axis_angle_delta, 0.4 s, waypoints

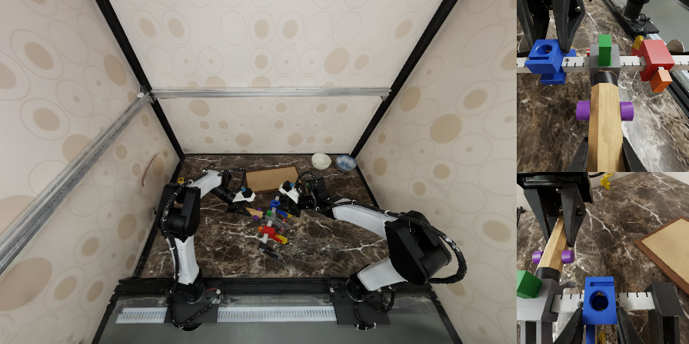R 305 -35 131, 19 84 -51, 93 -33 -18, 28. L 279 101 119, -36 -77 -53, -93 33 14, 28. Camera -55 64 799, 63 -1 -77, -1 -100 0

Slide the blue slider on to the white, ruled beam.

right position: -0.2 0.1 0.0; rotation: -0.49 -0.69 -0.53 0.2; gripper: 5.2
left position: -0.1 0.0 0.0; rotation: 0.03 0.02 -1.00 0.3; gripper: 0.0
